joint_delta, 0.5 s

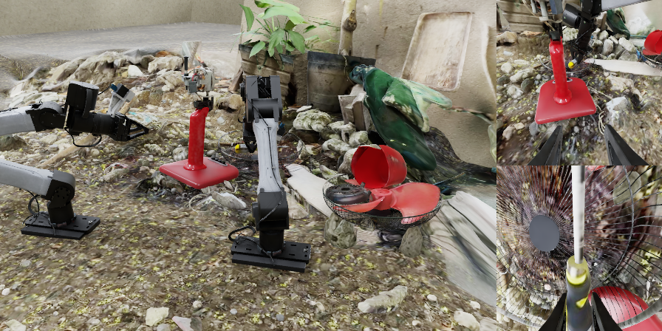R joints 17 129 115 -60 -1 92, 484 -148 93, 27 10 -96, -93 -25 -28, 27. L joints -59 27 33 -25 -16 -7, 168 113 251, 71 -63 -31, -66 -75 2, 46. Camera -841 -418 622, 89 19 -41, 21 -98 0

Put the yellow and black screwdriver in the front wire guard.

R492566522534489500473
